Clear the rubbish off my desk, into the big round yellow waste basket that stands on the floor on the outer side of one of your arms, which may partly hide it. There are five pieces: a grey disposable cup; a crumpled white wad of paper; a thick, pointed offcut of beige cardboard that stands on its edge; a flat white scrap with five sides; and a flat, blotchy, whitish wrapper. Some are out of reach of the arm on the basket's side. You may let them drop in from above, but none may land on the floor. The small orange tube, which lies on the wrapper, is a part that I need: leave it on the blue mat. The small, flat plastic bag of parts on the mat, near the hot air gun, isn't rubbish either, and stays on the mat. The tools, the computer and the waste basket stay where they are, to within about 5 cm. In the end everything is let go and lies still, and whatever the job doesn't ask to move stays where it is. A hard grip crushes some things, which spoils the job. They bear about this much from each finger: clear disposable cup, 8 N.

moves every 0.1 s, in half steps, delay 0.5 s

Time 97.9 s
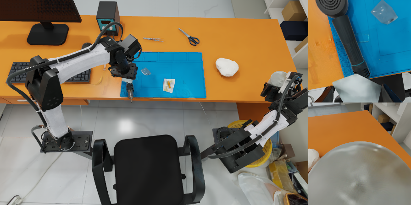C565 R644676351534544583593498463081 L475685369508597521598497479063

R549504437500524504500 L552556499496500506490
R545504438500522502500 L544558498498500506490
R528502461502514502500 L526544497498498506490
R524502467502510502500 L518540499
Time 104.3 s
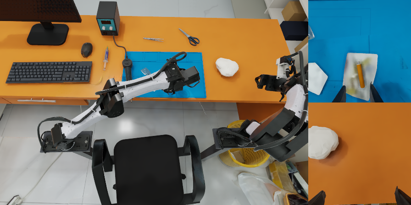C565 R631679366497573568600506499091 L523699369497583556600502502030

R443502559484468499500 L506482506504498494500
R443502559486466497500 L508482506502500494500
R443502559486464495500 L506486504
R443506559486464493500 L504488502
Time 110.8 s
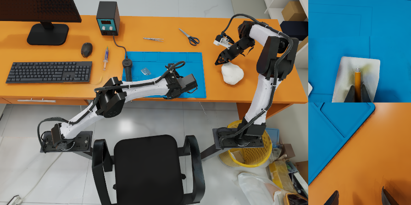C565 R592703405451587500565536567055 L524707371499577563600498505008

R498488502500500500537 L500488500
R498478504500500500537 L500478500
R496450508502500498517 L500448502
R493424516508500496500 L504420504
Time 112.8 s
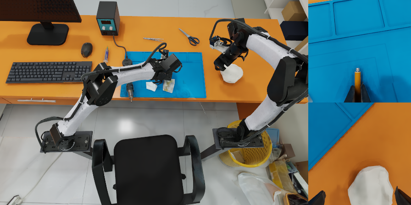C565 R590687390504596529570477568091 L516708392512579561598500481007

R519492487518518469500 L493498516
R515494485518516471500 L493500514
R513492487518514471500 L493500514
R513494489515512475500 L493500514
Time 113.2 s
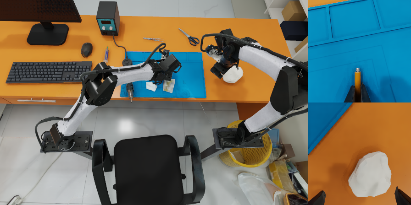C565 R591687384527590535566456561091 L516708392514578562598499479008

R511492491515512477500 L493500514
R511492489513512479500 L491500516
R508494492511510483500 L493500514
R508496496509508486500 L491500514
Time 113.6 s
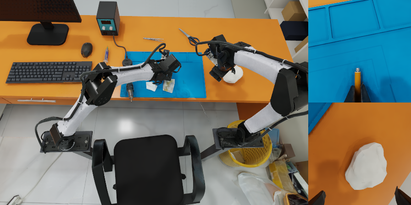C565 R592687382540583539562445555091 L516708392514577562598499479008

R508498498507506488500 L493500514
R506500496505504490500 L491500514
R504502496503502490500 L491500514
R502502496503502490500 L491500514
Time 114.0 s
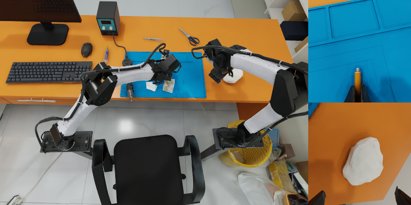C565 R593687380547578541560438551091 L516708392514577562598499479008

R502502498502502492500 L493500514
R504504500 L491500514
R504506500 L493500514
R500506500 L493500514
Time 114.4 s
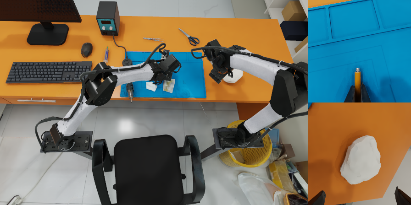C565 R593686380549577541560436549091 L516708392514577562598499479008

R500506500 L493500514
R498504500 L491500514
L493500514
L491500514
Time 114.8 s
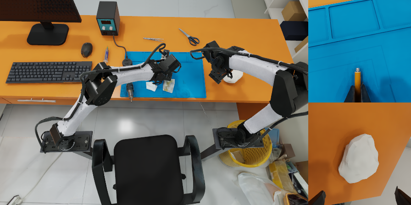C565 R594686380551575542558433547091 L516708392514577562598499479008

L491500514
L491500514
R506510506 L491500514498500498523
R511518511500498502500 L491500514498500498523
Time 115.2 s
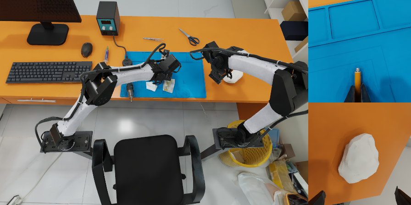C565 R594686380552574542558433547091 L516708392514577562598499478008

R523532519498496500500 L489500513498498500516
R533542522496494500500 L481500515
R539546522494494498500 L481488515
R537546518492492498500 L481476515
R531538518490494499500 L481446515
R529532516490494499500 L479416515
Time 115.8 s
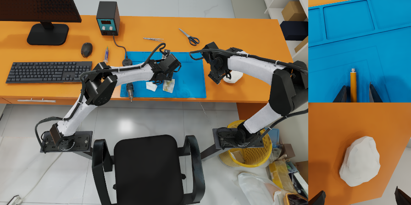C565 R594689382551574544558433546091 L518708392518577561597496477029

R525528515494496502500 L487392515504496498500
R523516513494496502500 L483374511508496492500
R523508513492496504500 L479358509511496485500
R523498517492496506500 L462360500511496485500
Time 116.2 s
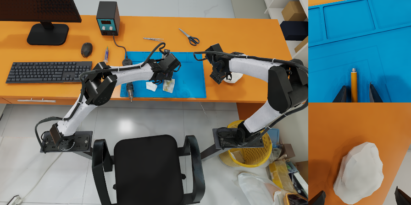C565 R599695386551574545557432546091 L516708392516579559597498477029

R521490521494498508500 L444376493507494486500
R517484527496496508500 L436400491503494490500
R514478533497496510500 L435422487500494492500
R516478535497496512500 L433432484500494492500
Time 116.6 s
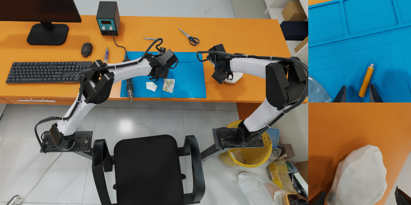C565 R602699387551575543557433548091 L509704393509583556598503480029

R516480535497498512500 L433434484500496492500
R512490533493498516500 L435432487503496490500
R510500531491496520500 L435432489503496490500
R508506528491496524500 L436436491505496490500
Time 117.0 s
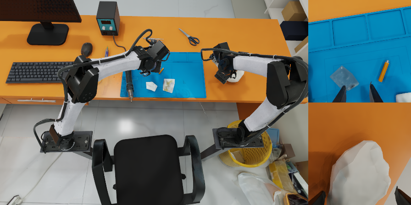C565 R606699388549577540558437551091 L497694392507584554599502485029

R507508528489496525500 L436440491505496490500
R504508530489496525500 L434444490504496492500
R504506532491496526500 L436446491504496492500
R504504530493496524500 L436446493505496490500
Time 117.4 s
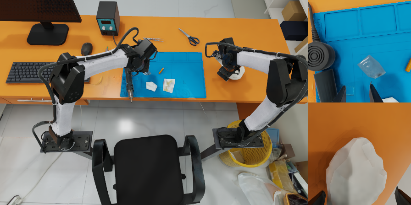C565 R609699391546582535561442554091 L482692389503587550599502490029

R505502528493494524500 L434448490505496490500
R503502526493494522500 L436450493504498492500
R501498524497496518500 L436450493504498492500
R499492524501496514500 L436450491502498494500
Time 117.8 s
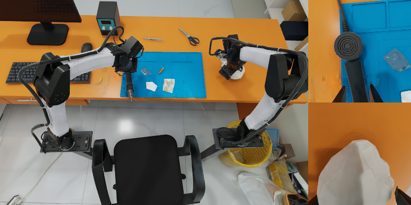C565 R610702392538589527567454558091 L467691387500589546600503495029

R499488522503496510500 L435452489502498494500
R501486520506498508500 L435450489502498494500
R501488520506498506500 L431452488502498494500
R503488518506498506500 L433452488502500496500
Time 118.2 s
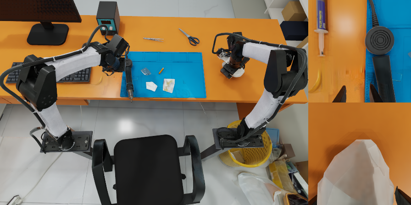C565 R612705393531593521570463561091 L454690385499590543600501500029

R503488516504498504500 L433450488502500496500
R501492512 L435448489502500496500
R500496508 L434448490502500496500
L438446491504502496500
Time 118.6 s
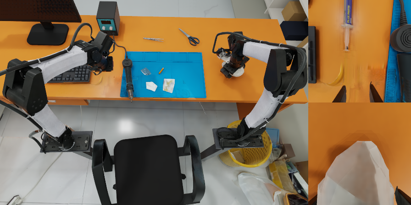C565 R611705393529593521570464561091 L439687383497592539600501506029

L444448491504502496500
L456448492504504496500
L466450496506504496500
L480452503508506496500
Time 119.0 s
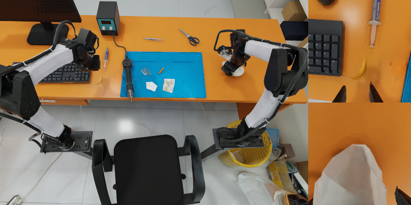C565 R611703396527593524571465561091 L425684381495594535599501511029

L486448507512504497500
L489446509512504497500
L491442510514504497500
L493442514516504497500
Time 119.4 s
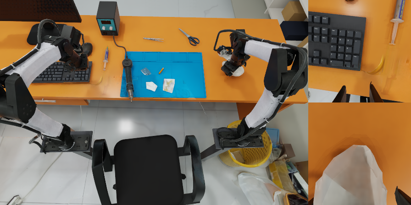C565 R611703396526594523571465562091 L415682378495595530599501514029

L495438516516504497500
L495440516516504499500
L497440518516504499500
L499442516516502499500
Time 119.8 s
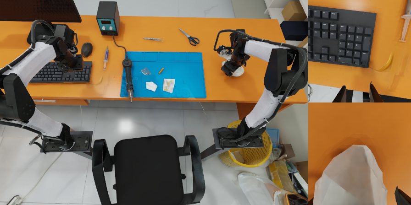C565 R611703396526594523571465562091 L410683377495596527599501514029

L503444518518502499500
L505446518518504499500
L507446516518504499500
L507446516518504499500
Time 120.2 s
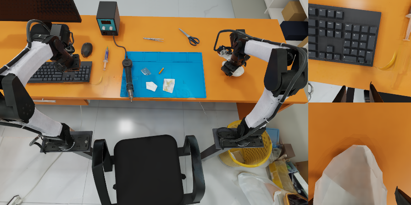C565 R611703396526594523571465562091 L408681376495596526599501514029

L507446516518502497500
L507448516518502497500
L507456514514502499500
L506474508508502498500
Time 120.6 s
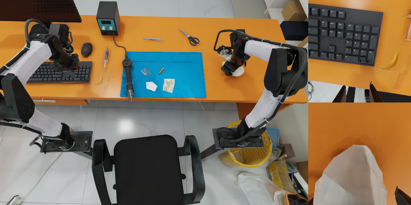C565 R611703396526594523571465562091 L407681376495596526599501514029

L504492502
hold
hold
hold
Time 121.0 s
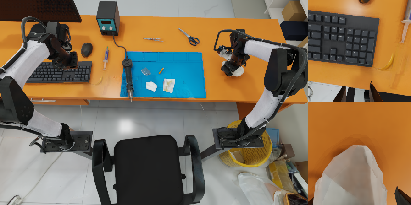C565 R611703396526594523571465562091 L408675378496594533599499514029

R500498500500500500460
R500498500500500500460
R500500500500500500473
R498506492498500500483
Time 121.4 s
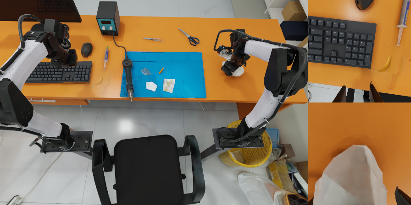C565 R611703396526594523571465562091 L408674378496594534599499514029

R498506492498500500484
R498506492498500500484
R500494492
R498482492
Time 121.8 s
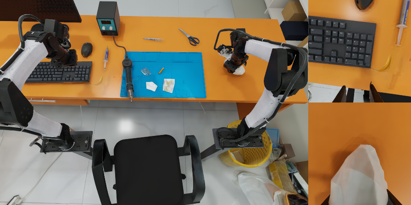C565 R612702397527593524570464561060 L408674378496594534599499514029

R498460496
R498438498
R498436508508500500490
R497436518514500501485
R497448520514500501486
R497458518512500501486
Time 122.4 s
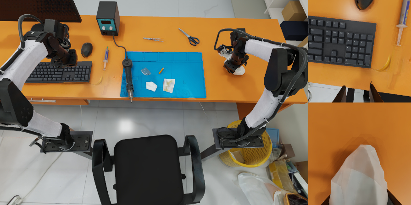C565 R612702395527594521570466562060 L408674378496594534599499514029

R497462518512500501490
R497464516512500501490
R497464516512500501490
R497466516512500501490
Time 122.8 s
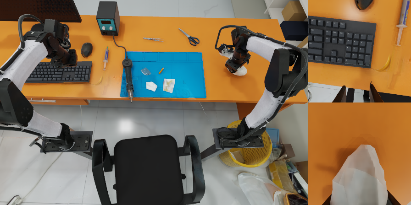C565 R612698393527594518570468563058 L408674378496594534599499514029

R497470514510500501490
R498480508508500500490
R498492504
hold
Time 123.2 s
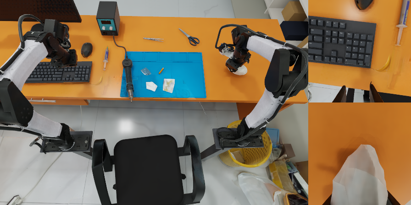C565 R612697394527594519570467563057 L408674378496594534599499514029

hold
hold
R504496492500504500490
R511488485500508500490
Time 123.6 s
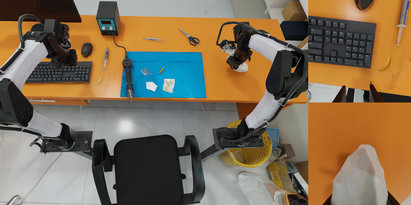C565 R612693396527593523570464561057 L408674378496594534599499514029

R528482461500518502490
R545478442500528502490
R554484431498534502490
R554500421494538500490
R556510417492538500490
R561514413492540500490
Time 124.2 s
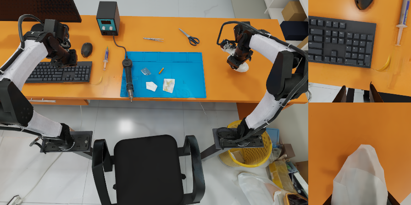C565 R612691394527593524572464560057 L408674378496594534599499514029

R563512413494542498490
R561514413494542498490
R559516413492540498490
R559518413492540498490
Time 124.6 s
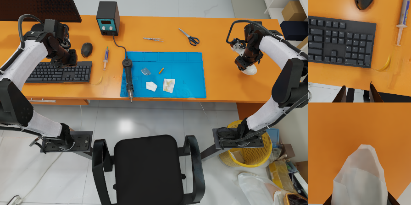C565 R620686385529594520582465546057 L408674378496594534599499514029

R559520413492540498490
R557520411492540498490
R557520411490540499490
R555520411490538499490
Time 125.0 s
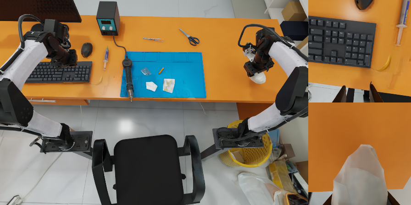C565 R629685374532594514590465527056 L408674378496594534599499514029

R555520411490538499490
R551520409490538499490
R551522409490538499490
R549524408490536501490
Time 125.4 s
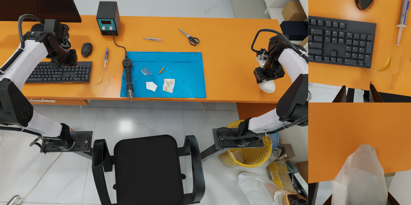C565 R639685362534594507593465508056 L408674378496594534599499514029

R547528410490536501490
R545530412490534501490
R543534412492534502490
R541534414492532504490
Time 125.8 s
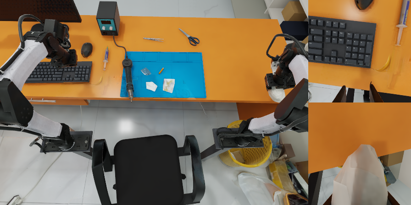C565 R648686351535594500593465488056 L408674378496594534599499514029

R534534418490528503490
R526534429490522505490
R517536439490518505490
R513536447490514507490
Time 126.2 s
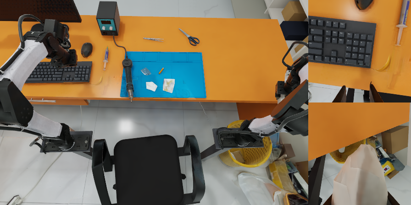C565 R657688339534594493588465467056 L408674378496594534599499514029

R507536452489512509490
R504536458489510509490
R500536464489508509490
R498536468489506509490
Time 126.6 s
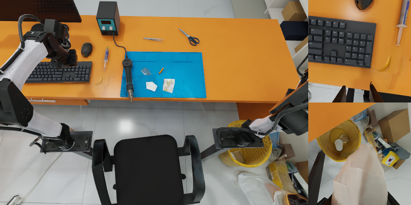C565 R664689329534593488581464453056 L408674378496594534599499514029

R496536468489504509490
R496534466489506509490
R494534470489504511490
R493532474489502511490
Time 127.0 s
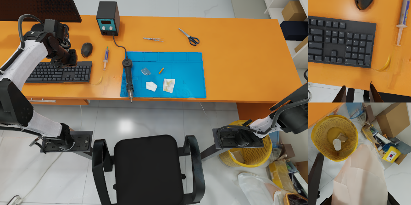C565 R668690324534593485577464447056 L408674378496594534599499514029

R493532476491502510490
R493528480491500510490
R489528481491500510490
R487528483491500510490
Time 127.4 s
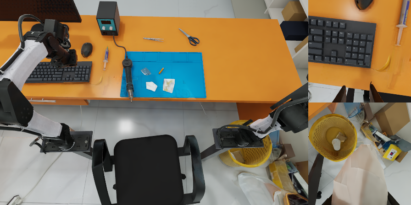C565 R669691322533593484575464445056 L408674378496594534599499514029

R487528483491500510490
R487528483491500510490
R491524485492500508490
R495514490494500504490
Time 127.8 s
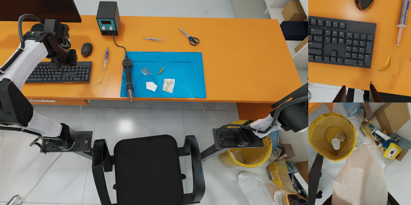C565 R670691321533593483575464444056 L408674378496594534599499514029

R498506494
hold
hold
hold
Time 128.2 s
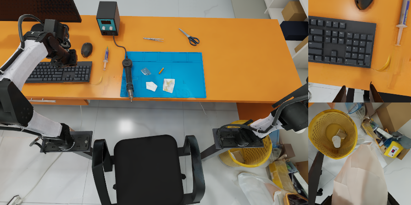C565 R668694320529594481576465445056 L408674378496594534599499514029

hold
hold
R500500500500500500537
R500500500502500500537
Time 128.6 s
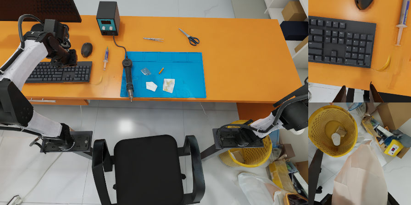C565 R668695319529594480576465445056 L408674378496594534599499514029

R500500500502500500521
hold
hold
hold
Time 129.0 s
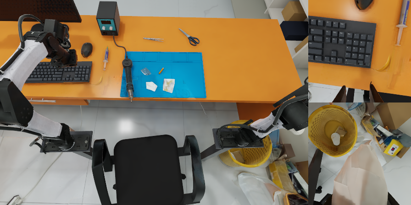C565 R668695319529593479576464445070 L408674378496594534599499514029

R493498514502496502500
R487496523502494502500
R471492547504486502500
R458488568506480502500
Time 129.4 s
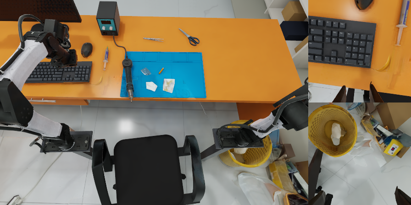C565 R668695319529593479576464445091 L408674378496594534599499514029

R456484578508480500500
R454478580512482501500
R452476582512484501500
R453472584514484499500
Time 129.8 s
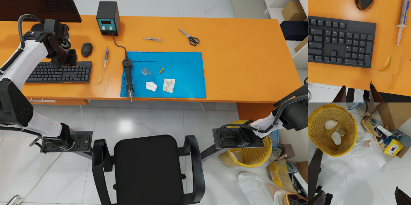C565 R666695321528594480578465448091 L408674378496594534599499514029

R455468588516484497500
R453466588516484499500
R449468583516484499500
R444472581516484501500
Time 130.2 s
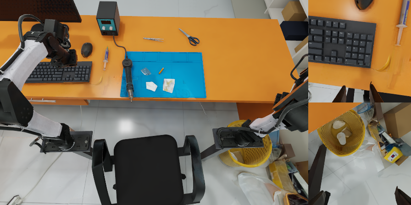C565 R658695331527595483586468460091 L408674378496594534599499514029

R438476577514484503500
R436476575514484505500
R430480568514484505500
R423484562512484505500
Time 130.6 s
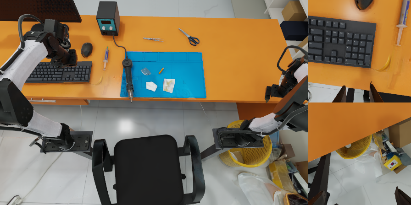C565 R649693342528595490591470471091 L408674378496594534599499514029

R421486556510484507500
R417484550512484507500
R413484545512484507500
R412484539510484507500
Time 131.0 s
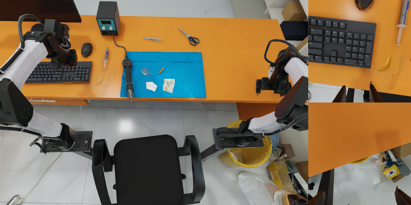C565 R639692352528596497594472481091 L408674378496594534599499514029

R410484535510484509500
R408482533510484509500
R408482531510484509500
R406484529510486509500
